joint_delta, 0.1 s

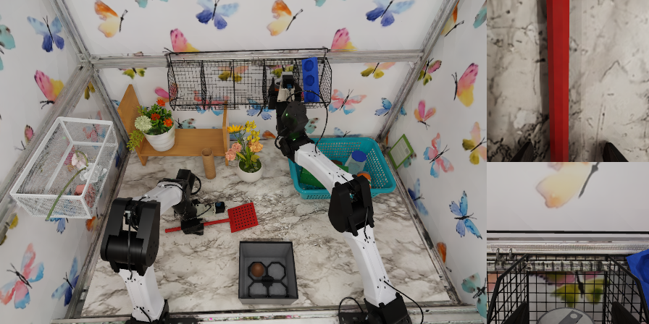R joints 27 142 131 33 23 -10, 654 -81 373, 94 -1 34, -2 -100 0, 60. L joints -9 107 66 -46 15 71, 322 216 15, 1 -24 -97, -99 -15 3, 54. Camera -132 63 886, 65 -1 -76, -2 -100 -1

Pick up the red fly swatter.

R500500500500500500499 L501500497513499501501
